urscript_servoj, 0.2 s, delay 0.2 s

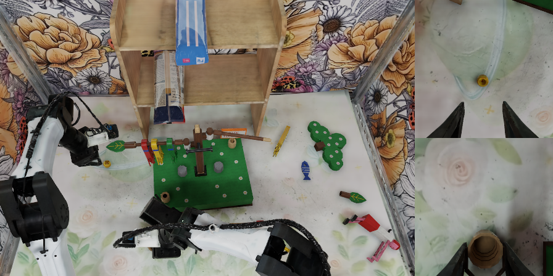R joints 62 123 87 -29 -13 -32, 204 146 23, 1 45 -89, 99 10 6, 47. L joints 10 132 119 -74 15 79, 460 341 77, 9 -24 -97, -93 -36 0, 49. Camera -8 14 926, 53 -2 -85, -2 -100 1
servoj([1.0786, 2.1493, 1.5116, -0.5139, -0.2276, -0.5649]) # right
rq_move(127) # right
servoj([0.1784, 2.3078, 2.0740, -1.2919, 0.2618, 1.3776]) # left
rq_move(122) # left

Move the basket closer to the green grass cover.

servoj([1.0786, 2.1493, 1.5113, -0.5178, -0.2352, -0.5587]) # right
rq_move(141) # right
rq_move(123) # left
